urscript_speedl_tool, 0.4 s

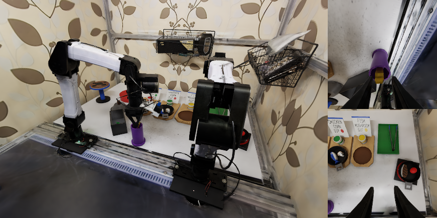R 218 334 602, 19 83 53, 94 0 -35, 42. L -119 401 555, -1 100 -3, -15 -3 -99, 42. Camera 533, 0 52 85, 100 0 0

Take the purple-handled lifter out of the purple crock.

speedl(in_tool([0.000, 0.000, 0.000, 0.00, 0.00, 0.00]), a=5) # right
rq_move(140) # right
speedl(in_tool([0.000, 0.001, 0.009, 0.01, 0.00, 0.00]), a=5) # left
rq_move(152) # left
